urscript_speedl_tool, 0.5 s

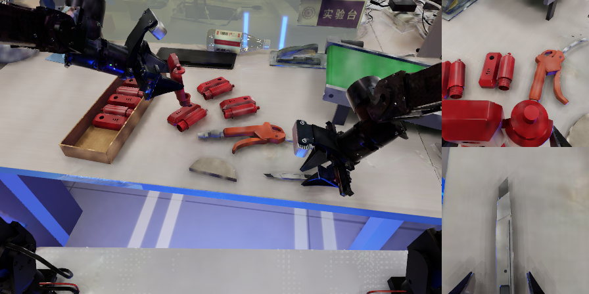R 165 477 366, -56 83 5, 10 0 100, 39. L -104 330 510, 79 53 31, 36 0 -93, 67. Camera 491, -2 73 69, 100 2 0

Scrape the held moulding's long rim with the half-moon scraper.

speedl(in_tool([0.159, 0.024, 0.021, -0.14, -0.09, 0.19]), a=5) # right
rq_move(93) # right
speedl(in_tool([0.000, 0.000, 0.000, 0.00, 0.00, 0.00]), a=5) # left
rq_move(177) # left
